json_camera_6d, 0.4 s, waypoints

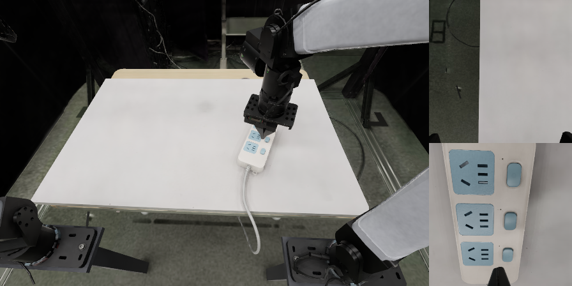R 122 -22 486, 3 58 82, 92 31 -25, 0. L -389 -179 325, 6 14 99, 100 1 -6, 95. Camera 461, -2 -59 -81
{"right": {"position": [0.122, -0.022, 0.486], "rotation": [0.393, -0.758, 0.520, 0.919, 0.307, -0.248], "gripper": 0.000}, "left": {"position": [-0.389, -0.179, 0.325], "rotation": [0.022, -0.989, 0.144, 0.998, 0.014, -0.060], "gripper": 0.095}}

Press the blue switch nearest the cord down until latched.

{"right": {"position": [0.120, -0.015, 0.487], "rotation": [0.406, -0.742, 0.533, 0.913, 0.310, -0.264], "gripper": 0.000}, "left": {"position": [-0.389, -0.179, 0.325], "rotation": [0.022, -0.989, 0.144, 0.998, 0.014, -0.060], "gripper": 0.095}}
